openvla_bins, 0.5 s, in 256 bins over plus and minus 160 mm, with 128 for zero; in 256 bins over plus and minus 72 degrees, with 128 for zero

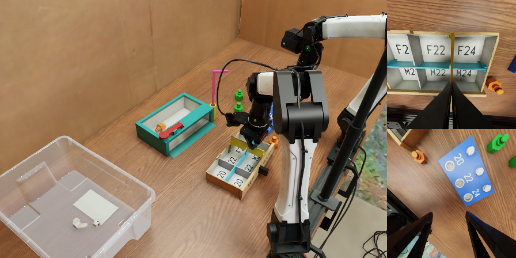R 364 -124 1111, -8 77 63, -33 -62 71, 59. L 190 56 1004, -4 75 66, 55 -54 64, 3. Camera 779, 0 -75 -66

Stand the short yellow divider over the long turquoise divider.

128 128 128 128 128 128 166 128 129 127 128 128 128 0
